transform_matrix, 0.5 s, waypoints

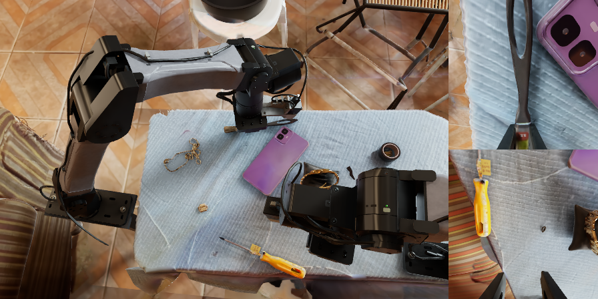R 3 -110 117, 0 8 -100, 99 -14 -1, 36. L 245 53 21, 0 0 -100, -97 -26 0, 13. Camera -86 5 718, 35 13 -93, 16 -98 -8
right matrix: 0.136 0.991 -0.001 0.003 0.987 -0.135 0.083 -0.110 0.082 -0.013 -0.997 0.117; gripper: 0.036
left matrix: 0.262 -0.965 0.002 0.245 -0.965 -0.262 -0.001 0.053 0.001 -0.001 -1.000 0.021; gripper: 0.013

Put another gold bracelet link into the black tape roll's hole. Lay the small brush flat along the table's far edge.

right matrix: 0.291 0.957 -0.010 -0.064 0.957 -0.291 0.007 -0.066 0.003 -0.011 -1.000 0.068
left matrix: 0.263 -0.965 0.000 0.244 -0.965 -0.263 0.010 0.054 -0.010 -0.002 -1.000 0.018; gripper: 0.000
